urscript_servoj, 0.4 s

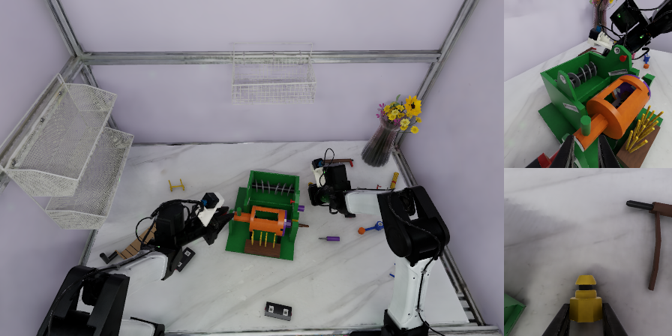R joints 13 116 63 8 -2 -2, 488 -184 23, 67 19 -72, 27 -96 0, 27. L joints -13 79 25 35 38 15, 323 118 148, 57 -78 -26, -81 -59 -3, 23. Camera -116 60 878, 64 -2 -77, -2 -100 0
servoj([0.2288, 2.0284, 1.1051, 0.1351, -0.0372, -0.0360]) # right
rq_move(183) # right
servoj([-0.2353, 1.3851, 0.4372, 0.6056, 0.6562, 0.2537]) # left
rq_move(193) # left

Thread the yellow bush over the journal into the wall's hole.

servoj([0.2337, 1.8517, 1.1358, -0.1160, -0.0773, -0.1124]) # right
rq_move(255) # right
rq_move(192) # left
